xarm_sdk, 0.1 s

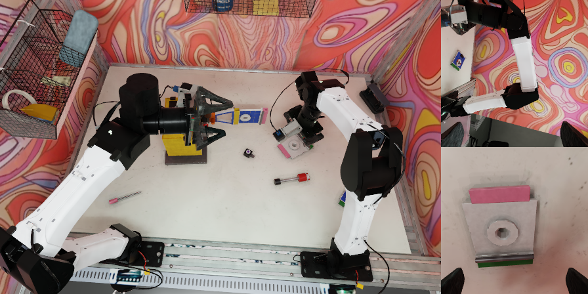R 410 -214 70, 7 0 -100, 85 52 6, 91. L 252 40 362, 22 -96 -18, 19 -14 97, 91. Camera -87 24 853, 48 3 -88, 6 -100 0
right.set_servo_cartesian([410.2, -213.6, 69.7, 176.6, 2.3, 121.3])
right.set_gripper_position(847)
left.set_servo_cartesian([251.8, 39.6, 361.8, 100.7, 8.8, 14.3])
left.set_gripper_position(847)

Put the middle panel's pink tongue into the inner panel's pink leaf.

right.set_servo_cartesian([399.2, -214.2, 57.9, 180.1, 0.3, 122.9])
right.set_gripper_position(850)
left.set_gripper_position(850)
